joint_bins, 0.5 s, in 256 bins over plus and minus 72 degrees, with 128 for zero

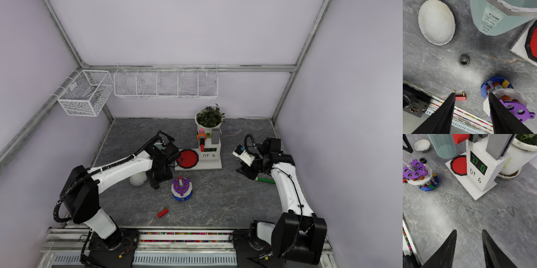R joints -8 70 55 -56 -35 -58, 269 -248 171, 38 53 -76, 82 -58 1, 44. L joints -42 95 72 -68 -8 -73, 229 127 109, 7 11 -99, 50 -86 -6, 55. Camera -132 -64 886, 64 0 -77, 0 -100 0

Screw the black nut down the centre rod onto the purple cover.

128 128 128 128 128 128 119 123 121 97 158 108 128 154
